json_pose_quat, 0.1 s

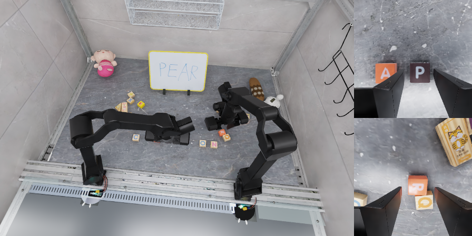R 271 -229 42, -2 -1 -100, 32 -95 0, 44. L 201 25 32, 35 4 -93, 0 -100 -4, 39. Camera -184 -38 819, 53 3 -84, 9 -100 2
{"right": {"position": [0.271, -0.229, 0.042], "rotation": [0.003, 0.987, 0.160, -0.011], "gripper": 0.044}, "left": {"position": [0.201, 0.025, 0.032], "rotation": [0.020, -0.984, 0.005, -0.179], "gripper": 0.039}}

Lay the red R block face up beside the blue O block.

{"right": {"position": [0.271, -0.228, 0.021], "rotation": [0.003, 0.988, 0.157, -0.012], "gripper": 0.045}, "left": {"position": [0.220, 0.041, 0.053], "rotation": [0.016, -0.986, 0.033, -0.165]}}
